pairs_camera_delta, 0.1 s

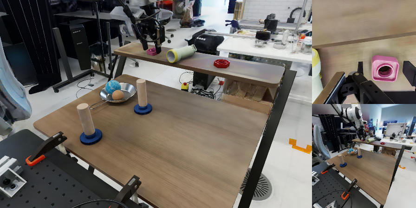R -15 -209 786, 17 75 64, -74 -34 59, 63. Camera 401, -4 -84 -55

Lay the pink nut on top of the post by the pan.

position x=+5 y=-2 z=+13 rotation rx=+1.5 ry=+0.2 rz=-0.4 grip=+1
